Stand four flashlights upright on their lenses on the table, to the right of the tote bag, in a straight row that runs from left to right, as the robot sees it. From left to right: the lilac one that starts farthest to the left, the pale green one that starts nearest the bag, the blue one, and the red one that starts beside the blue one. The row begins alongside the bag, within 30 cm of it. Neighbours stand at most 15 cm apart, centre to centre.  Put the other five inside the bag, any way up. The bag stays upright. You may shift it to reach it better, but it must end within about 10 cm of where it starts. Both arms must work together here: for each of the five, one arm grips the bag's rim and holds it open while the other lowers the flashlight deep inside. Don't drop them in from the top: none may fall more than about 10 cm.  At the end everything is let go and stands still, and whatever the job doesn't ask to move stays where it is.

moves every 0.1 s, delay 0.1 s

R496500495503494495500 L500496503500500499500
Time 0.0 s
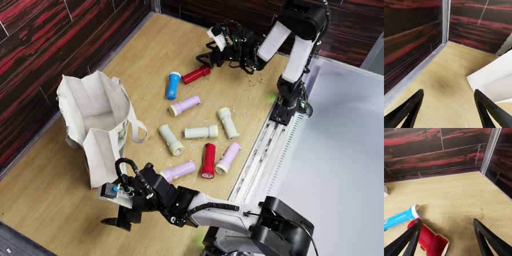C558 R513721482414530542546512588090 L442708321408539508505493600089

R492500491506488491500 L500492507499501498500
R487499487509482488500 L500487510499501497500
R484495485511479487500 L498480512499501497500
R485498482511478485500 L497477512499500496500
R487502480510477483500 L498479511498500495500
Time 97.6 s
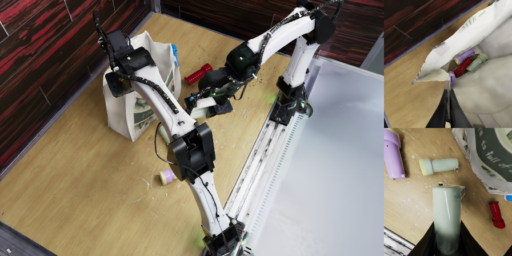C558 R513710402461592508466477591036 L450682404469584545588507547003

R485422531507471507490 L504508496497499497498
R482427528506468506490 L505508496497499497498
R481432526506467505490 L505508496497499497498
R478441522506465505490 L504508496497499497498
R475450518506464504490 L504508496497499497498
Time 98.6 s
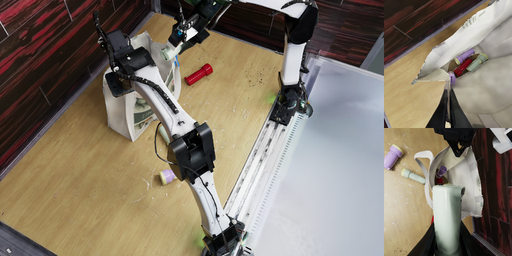C558 R488667428443581490427455552036 L450682404469584545588507547003

R476485493496474510490 L504508496497499497498
R471487492495474511490 L505508496497499497498
R472488492494477511490 L504508496497499497498
R469496491493480510490 L504508496497499497498
R470503487492481509490 L504508496497499497498
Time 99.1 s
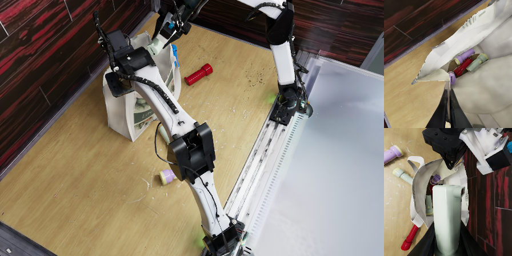C558 R476665431440576474421449533036 L450682404469584545588507547003

R464504486491481511490 L504508496497499497498
R471499488492484510490 L504508496497499497498
R474504490494488508490 L504508496497499497498
R478508490495490506490 L504508496497499497498
R477513489495490505490 L504508496497499497498
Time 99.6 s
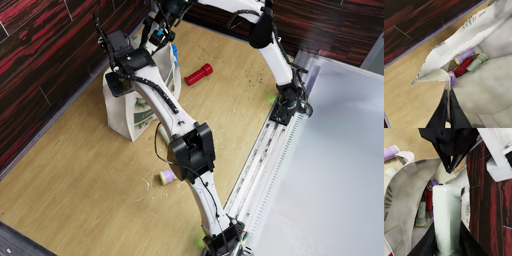C558 R465674430443573462418449525036 L450682404469584545588507547003

R479522490497492501490 L504508496497499497498
R482528491500494498490 L504508496497499497498
R488520492501496499490 L505508496497499497498
R493521495505498497490 L504508496497499497498
R496524495508499495490 L504508496497499497498
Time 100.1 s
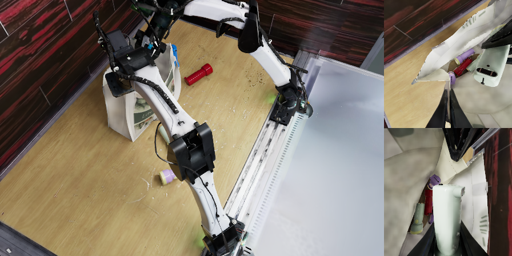C558 R459688430450577460414454521036 L450682404469584545588507547003

R498530496509499493490 L504508496497499497498
R501539498511501489490 L505508496497499497498
R505542500512503487490 L505508496497499497498
R507536500511503488490 L504508496497499497498
R508535499510504488490 L504508496497499497498
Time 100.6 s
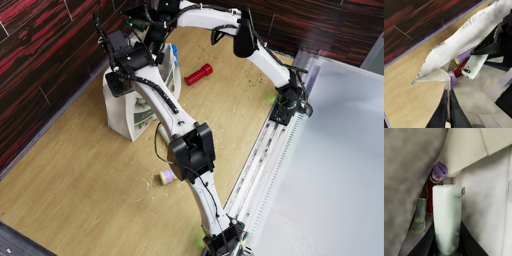C558 R458701430458587472409461517036 L450682404469584545588507547003

R508533499508506488490 L505508496497499497498
R508531499507507489490 L504508496497499497498
R508527498506507489490 L504508496497499497498
R507519497504505492490 L504508496497499497498
R505514496501506494490 L504508496497499497498
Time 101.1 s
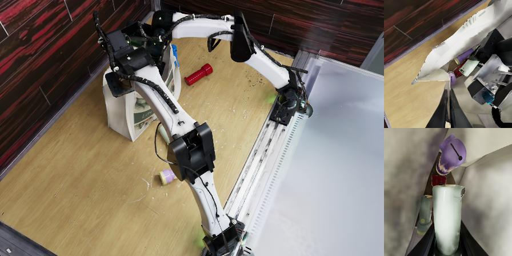C558 R460713431468594486406471518036 L450682404469584545588507547003

R504509495499507496490 L504508496497499497498
R504508494498508496490 L505508496497499497498
R503509492498508496490 L504508496497499497498
R501507491498508497490 L504508496497499497498
R501509491498508497490 L505508496497499497498
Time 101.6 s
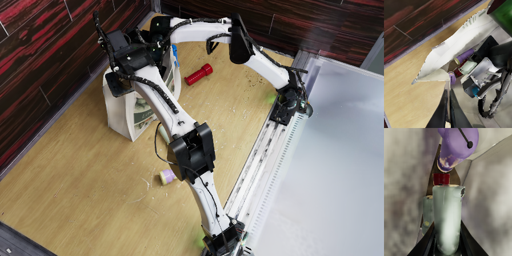C558 R461717431472596490406476526036 L450682404469584545588507547003

R502511492498507497490 L505508496497499497498
R502509493498505498490 L504508496497499497498
R501505494498503499490 L504508496497499497498
R499500494 L504508496497499497498
R498497494 L504508496497499497498
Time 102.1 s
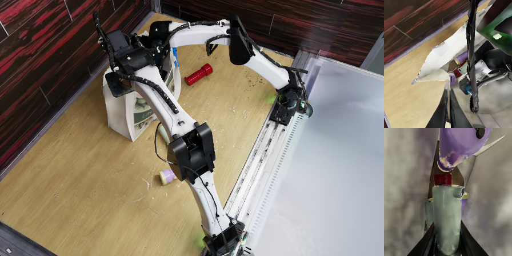C558 R462721430475596492408479532036 L450682404469584545588507547003

R499497494 L504508496497499497498
R500497494 L504508496497499497498
R500497494 L504508496497499497498
R500497494 L504508496497499497498
R500497494 L505508496497499497498
R500497494 L504508496497499497498
R500497494 L504508496497499497498
R500497494 L504508496497499497498
R500497494 L504508496497499497498
R500497494 L504508496497499497498
R500497494 L504508496497499497498
R500497494 L504508496497499497498
R500497495 L504508496497499497498
R500497496 L504508496497499497498
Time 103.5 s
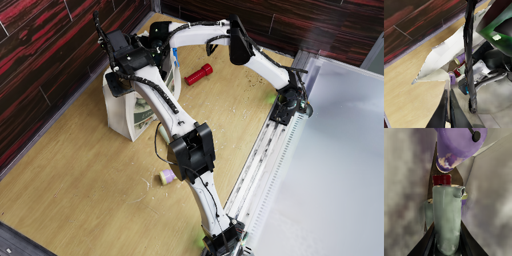C558 R461721429474596492408478532036 L450682404469584545588507547003

R500497496 L504508496497499497498
R500497496 L504508496497499497498
R500497496 L504508496497499497498
R500497496 L505508496497499497498
R500497496 L504508496497499497498
R500497496 L504508496497499497498
R500497497 L504508496497499497498
R500497497 L505508496497499497498
R500498499 L504508496497499497498
R500498499 L504508496497499497498
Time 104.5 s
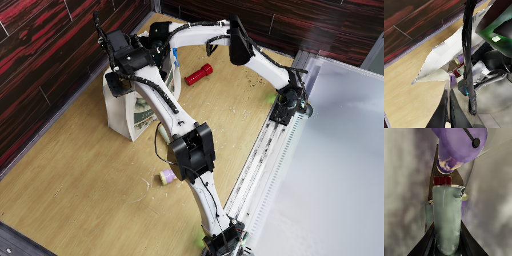C558 R461721429474596491408478533036 L450682404469584545588507547003

R500498499 L504508496497499497498
R500498500500500500520 L504508496497499497498
R500498500500500500520 L504508496497499497498
R500498500500500500518 L505508496497499497498
L505508496497499497498
L504508496497499497498
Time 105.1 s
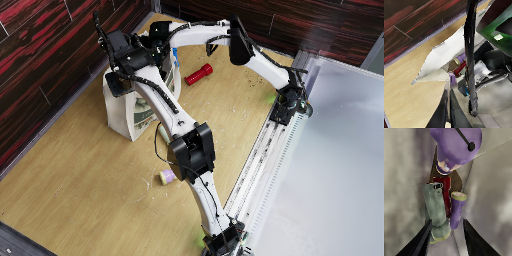C558 R461720429473596491408478533054 L450682404469584545588507547003

L504508496497499497498
R503489502499493502500 L504508496497499497498
R503478505498486504500 L505508496497499497498
R500463507495485509500 L504508496497499497498
R496450508493487514500 L504508496497499497498
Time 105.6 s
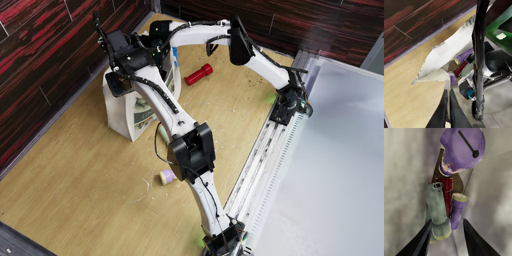C558 R461718428473596488406477527054 L450682404469584545588507547003

R495449510492491515500 L505508496497499497498
R496442508492494517500 L505508496497499497498
R494435504491496519500 L504508496497499497498
R494433502491498519500 L504508496497499497498
R495432503491499519500 L504508496497499497498
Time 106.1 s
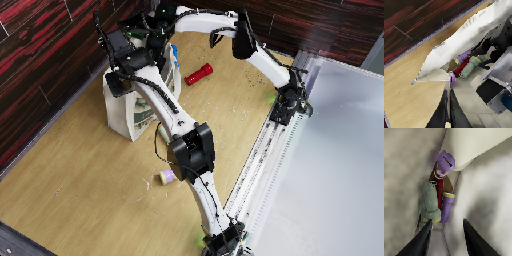C558 R460704431462589476408467523054 L450682404469584545588507547003

R498434505492500518500 L504508496497499497498
R502437505492501517500 L504508496497499497498
R509438505494502515500 L504508496497499497498
R516438505495503513500 L504508496497499497498
R521440505496503511500 L504508496497499497498
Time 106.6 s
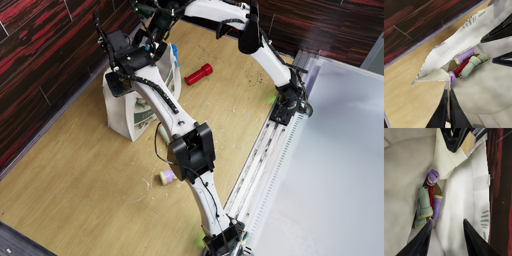C558 R460686432448580469415455527054 L450682404469584545588507547003

R517457504497503508500 L504508496497499497498
R525467505500503504500 L504508496497499497498
R533472505502503501500 L504508496497499497498
R542472506503504499500 L504508496497499497498
R533476507503504500500 L504508496497499497498
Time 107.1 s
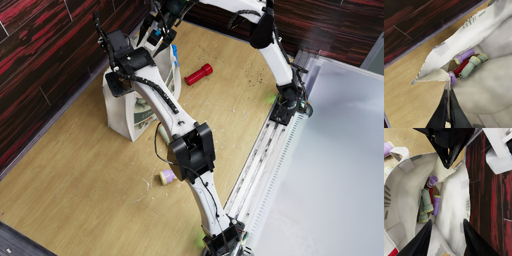C558 R468672431443576469418451530054 L450682404469584545588507547003

R537484509505504499500 L504508496497499497498
R540495510506505496500 L504508496497499497498
R547502510508505493500 L504508496497499497498
R535497510507504496500 L504508496497499497498
R534502509507504497500 L504508496497499497498
